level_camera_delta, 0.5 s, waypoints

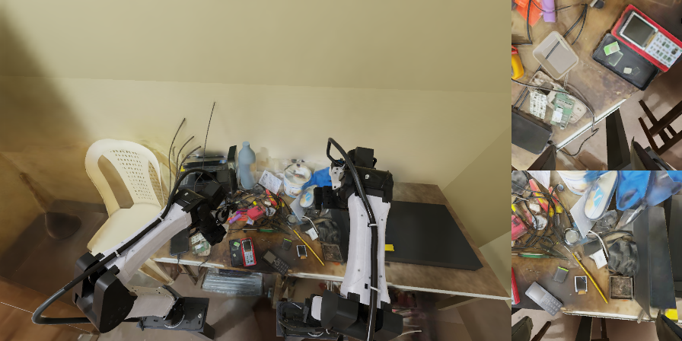R 229 537 370, 0 90 44, 100 2 -4, 92. L -158 683 339, 8 99 13, 69 4 -72, 55. Camera 845, -1 72 69, 100 2 0

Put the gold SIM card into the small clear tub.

L558580480487540512486
